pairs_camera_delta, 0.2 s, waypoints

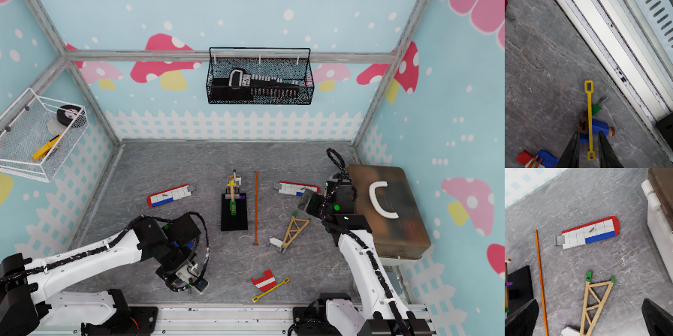R 212 116 827, -6 -8 100, 91 41 9, 99. L -192 323 751, 21 71 67, -58 64 -50, 19. Camera 883, 1 -63 -78

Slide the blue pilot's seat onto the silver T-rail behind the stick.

L: position x=+0 y=+5 z=+7 rotation rx=+0.0 ry=+0.0 rz=+0.0 grip=-1
